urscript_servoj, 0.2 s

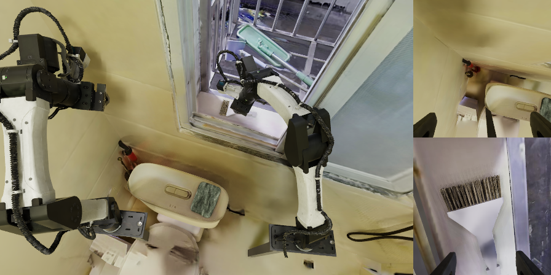R joints 25 131 112 -54 -1 -43, 466 -87 61, 26 15 -95, 90 -38 19, 58. L joints 13 76 98 -83 7 12, 276 351 308, 50 -2 -87, -2 -100 1, 94. Camera -102 3 869, 46 3 -89, 9 -100 1
servoj([0.4413, 2.2810, 1.9556, -0.9345, -0.0238, -0.7543]) # right
rq_move(97) # right
servoj([0.2203, 1.3313, 1.7148, -1.4473, 0.1227, 0.2029]) # left
rq_move(0) # left

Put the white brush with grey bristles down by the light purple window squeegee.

servoj([0.4318, 2.3527, 2.0509, -1.0239, -0.0455, -0.7935]) # right
rq_move(96) # right
